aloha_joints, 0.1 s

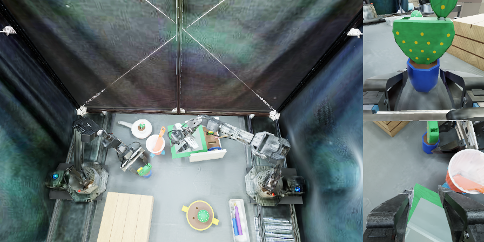R joints -33 16 0 46 63 -88, 139 11 170, -42 55 -72, 79 62 2, 33. L joints 55 28 53 -83 79 172, 57 167 30, -64 -74 -20, -76 65 -1, 52. Camera -210 -10 1220, 43 -1 -90, 2 -100 2
[0.962, 0.489, 0.926, -1.455, 1.371, 2.999, 0.79, -0.569, 0.271, 0.009, 0.807, 1.107, -1.543, 0.51]

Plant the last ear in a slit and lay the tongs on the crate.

[0.962, 0.489, 0.926, -1.455, 1.371, 2.999, 0.61, -0.655, 0.218, 0.102, 0.847, 1.121, -1.606, 0.64]
